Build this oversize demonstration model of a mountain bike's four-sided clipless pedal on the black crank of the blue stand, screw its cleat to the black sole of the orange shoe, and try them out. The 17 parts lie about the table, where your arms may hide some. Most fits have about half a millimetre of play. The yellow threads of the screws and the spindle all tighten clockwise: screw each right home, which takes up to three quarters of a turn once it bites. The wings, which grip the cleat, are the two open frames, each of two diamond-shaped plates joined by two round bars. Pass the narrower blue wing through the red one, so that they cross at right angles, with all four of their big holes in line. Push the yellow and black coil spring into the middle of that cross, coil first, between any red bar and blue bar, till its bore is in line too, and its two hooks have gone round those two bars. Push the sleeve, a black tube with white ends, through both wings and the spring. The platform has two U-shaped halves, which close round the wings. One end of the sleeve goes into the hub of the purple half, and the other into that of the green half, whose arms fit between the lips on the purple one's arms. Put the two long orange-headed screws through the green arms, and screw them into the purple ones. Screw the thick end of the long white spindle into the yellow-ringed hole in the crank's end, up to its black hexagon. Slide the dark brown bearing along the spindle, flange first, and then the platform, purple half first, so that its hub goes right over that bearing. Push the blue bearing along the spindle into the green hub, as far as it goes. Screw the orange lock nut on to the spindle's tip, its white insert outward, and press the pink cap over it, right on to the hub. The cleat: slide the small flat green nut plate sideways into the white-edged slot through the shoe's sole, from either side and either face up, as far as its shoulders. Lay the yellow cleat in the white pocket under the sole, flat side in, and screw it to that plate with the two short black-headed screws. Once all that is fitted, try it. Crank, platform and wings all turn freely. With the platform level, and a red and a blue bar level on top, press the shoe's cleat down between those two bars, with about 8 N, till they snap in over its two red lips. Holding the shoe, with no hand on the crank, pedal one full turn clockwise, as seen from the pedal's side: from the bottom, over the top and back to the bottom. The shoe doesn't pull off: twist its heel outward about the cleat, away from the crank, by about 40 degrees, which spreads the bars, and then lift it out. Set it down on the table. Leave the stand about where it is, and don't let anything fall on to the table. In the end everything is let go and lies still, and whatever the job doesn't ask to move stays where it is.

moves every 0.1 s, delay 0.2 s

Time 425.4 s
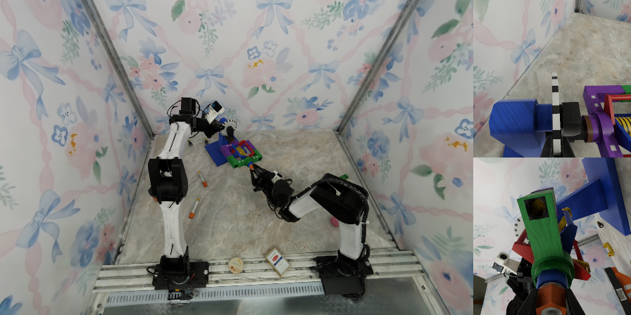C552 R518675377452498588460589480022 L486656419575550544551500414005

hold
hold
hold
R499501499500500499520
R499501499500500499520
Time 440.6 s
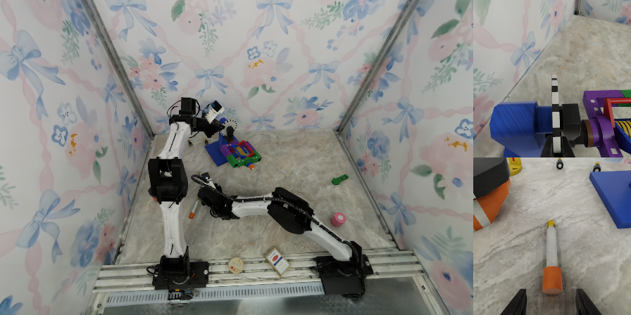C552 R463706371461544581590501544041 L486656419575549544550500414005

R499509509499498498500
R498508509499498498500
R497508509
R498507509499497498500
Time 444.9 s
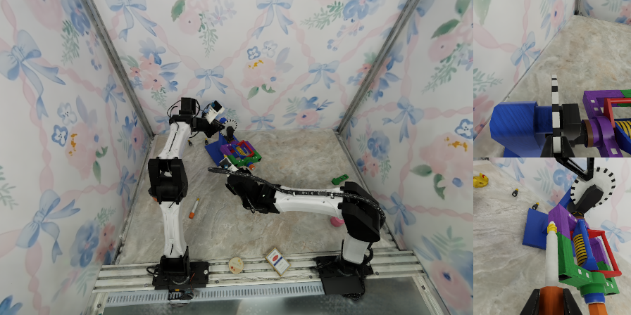C552 R500663365472537589578455543019 L486656419575549544550500414005

R544469480508498491490
R544473479508499490490
R546479479508499489490
R546483479508499489490
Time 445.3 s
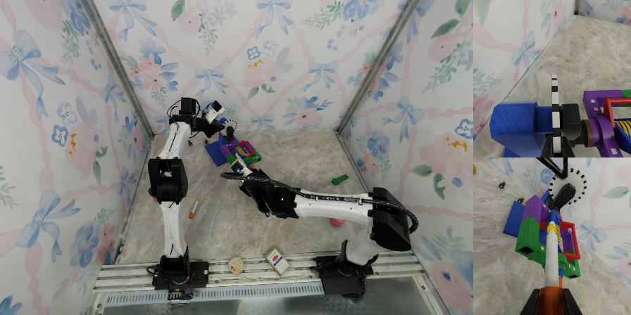C552 R513656360475533591572444540019 L486656419575549544550500414005

R546485479507499489490
R546487480507499489490
R545489480507499489490
R546494479507499488490
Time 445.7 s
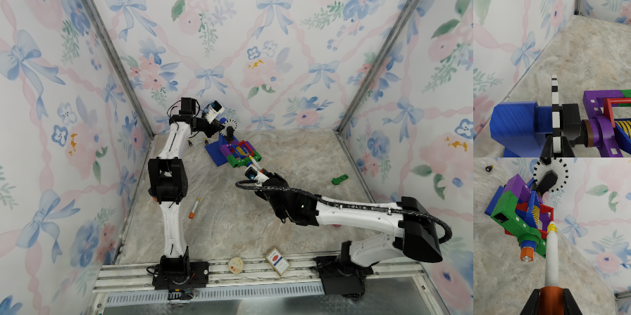C552 R527654355479530593565433537019 L486656419575549544550500414005

R546499480507499487490
R545503481507500487490
R544505481507500487490
R534515491506500487490
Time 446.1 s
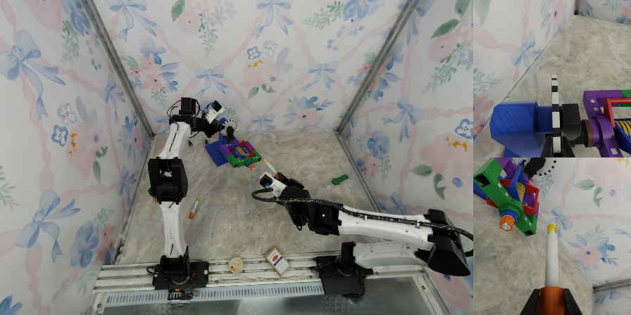C552 R541654350482527595556424532019 L486656419575549544550500414005

R525524499506500488490
R515523504505500491490
R502520513505500496490
R488514520505499502490
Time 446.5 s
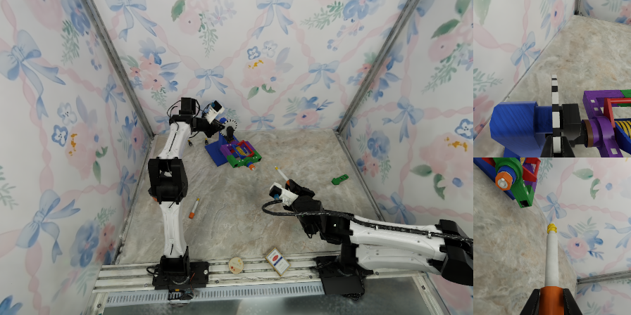C552 R552662347487526596543415529019 L486656419575549544550500414005

R481516525505498505490
R480518526505497506490
R482514524506496508490
R484509522506496509490
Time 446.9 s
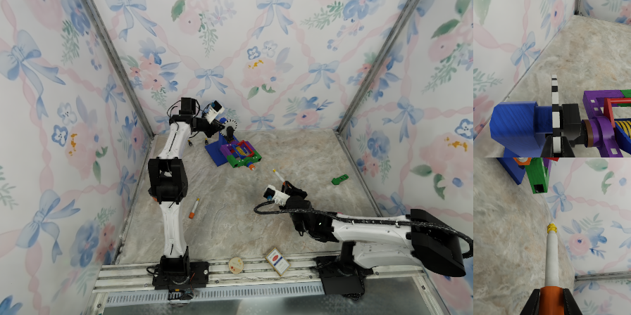C552 R550673353491527596536411528019 L486656419575549544550500414005

R487502516506496510490
R488496515506496510490
R489493514506496509490
R490492514506496507490
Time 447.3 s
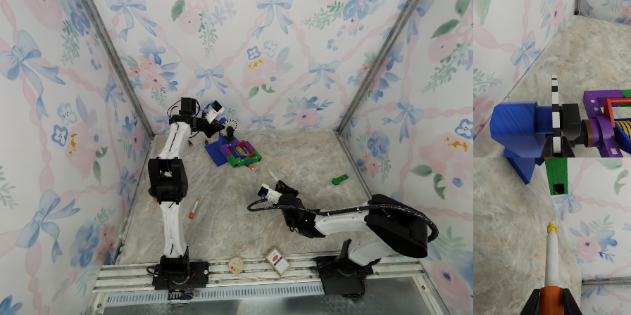C552 R547682360491527596537411528019 L486656419575549544550500414005

R489490512505496507490
R489486510506496507490
R489483509505496507490
R489483509505497506490
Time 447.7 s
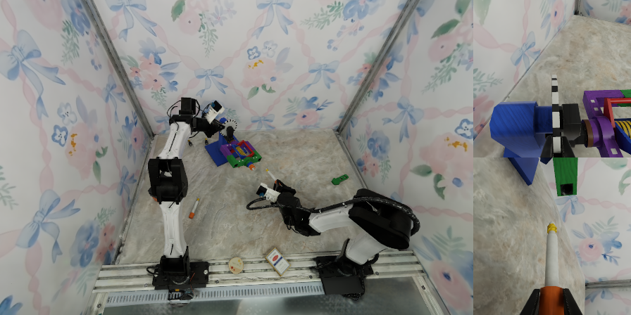C552 R546685363490526596538412528019 L486656419575549544550500414005

R490483510504497506490
R490485511504497505490
R492486508504497505490
R493487505504497504490
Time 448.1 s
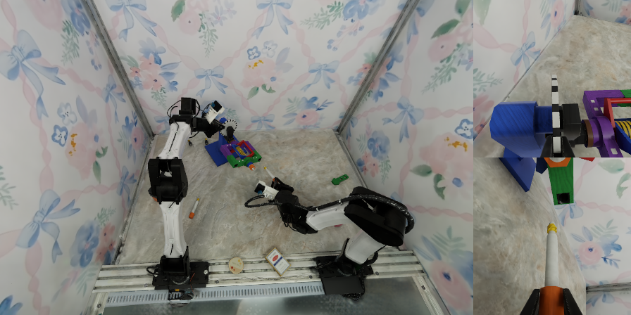C552 R544685366490525596539412527019 L486656419575549544550500414005

R494487502503497504490
R494486502504497505490
R494486502503497505490
R494486502503497505490
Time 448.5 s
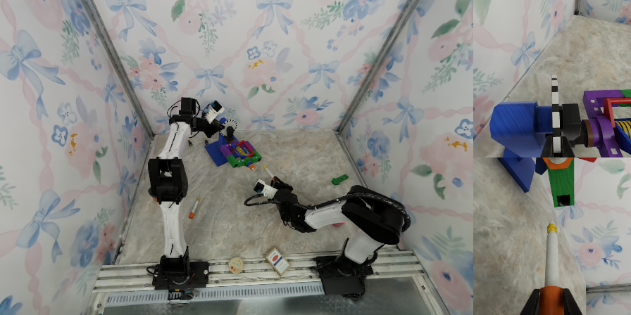C552 R544685367490525596539412527019 L486656419575549544550500414005

R496487502503498504490
R497488501503498503490
R499489501503499503490
R500492500
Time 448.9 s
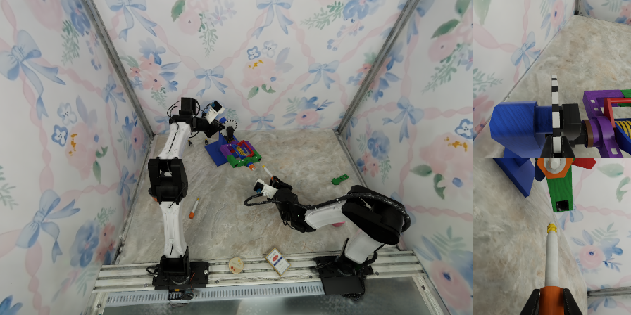C552 R542684367487524596540412527019 L486656419575549544550500414005

R500496500
hold
R501502499
R501502499
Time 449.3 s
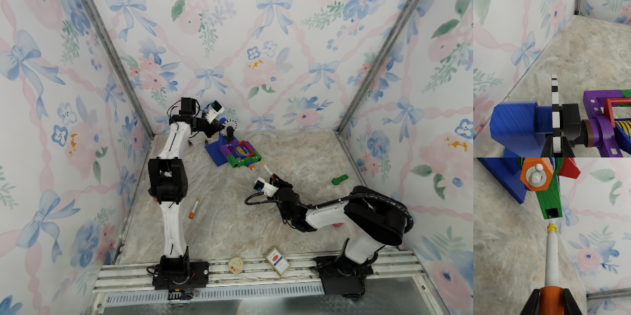C552 R542681368486521597543413525019 L486656419575549544550500414005

R501502499
R501502499
R501502499
R501502499
R501502499
R501502499
R501502499
R500501502
R499501505500499500490
R498500505
R498500505
R496500504
R496500503
R497500504
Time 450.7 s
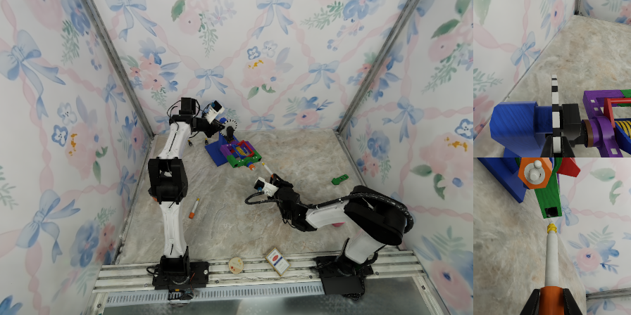C552 R542681368486521597542413525019 L486656419575549544550500414005

R497500504
R497500503
R496500503
R497501502
R498501501
